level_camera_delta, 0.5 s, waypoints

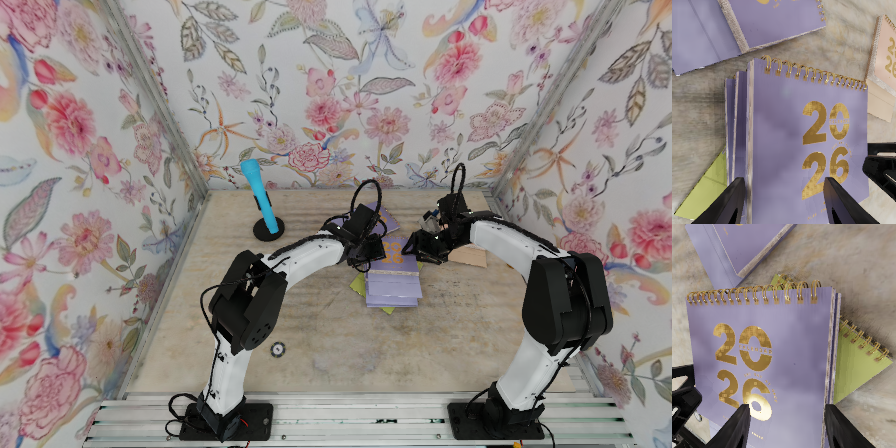R 226 702 460, -49 85 21, 86 51 -5, 52. L 112 698 459, 46 81 36, 87 -50 2, 54. Camera 798, 0 77 64, 100 0 0

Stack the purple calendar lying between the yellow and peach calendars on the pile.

R468498494502489516499 L530490500508503487499
